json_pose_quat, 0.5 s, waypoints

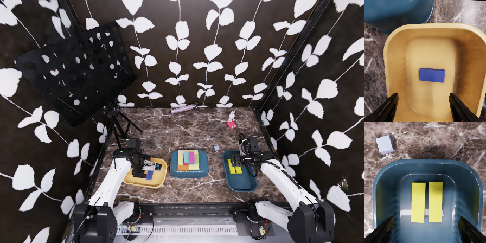R 248 -270 95, 36 3 -93, 0 -100 -3, 85. L 205 251 97, 16 -24 -96, -97 13 -19, 74. Camera -101 71 899, 62 -2 -78, -1 -100 2
{"right": {"position": [0.248, -0.270, 0.095], "rotation": [0.013, -0.983, 0.002, -0.183], "gripper": 0.085}, "left": {"position": [0.205, 0.251, 0.097], "rotation": [0.020, 0.641, -0.753, 0.145], "gripper": 0.074}}

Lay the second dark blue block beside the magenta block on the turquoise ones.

{"right": {"position": [0.248, -0.270, 0.094]}, "left": {"position": [0.201, 0.250, 0.092], "rotation": [0.028, 0.642, -0.752, 0.145], "gripper": 0.075}}
